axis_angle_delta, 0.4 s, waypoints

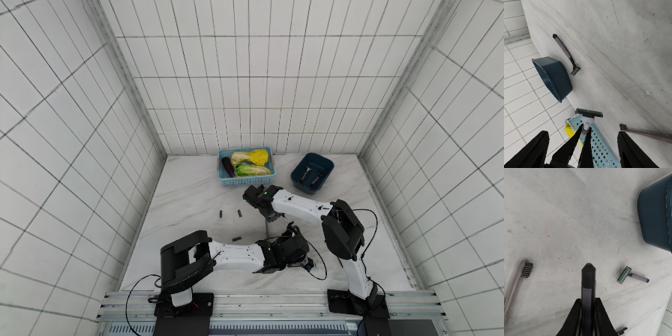R 337 -53 84, 44 -35 -83, 35 -78 52, 12. L 218 -87 108, 71 -40 -58, -31 56 -77, 61. Camera -118 61 892, 65 0 -76, 0 -100 -1

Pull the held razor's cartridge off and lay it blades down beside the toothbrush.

right position: -1.6 -0.5 0.9; rotation: -0.66 -0.35 0.66 6.2; gripper: 0.0
left position: 0.0 0.0 0.0
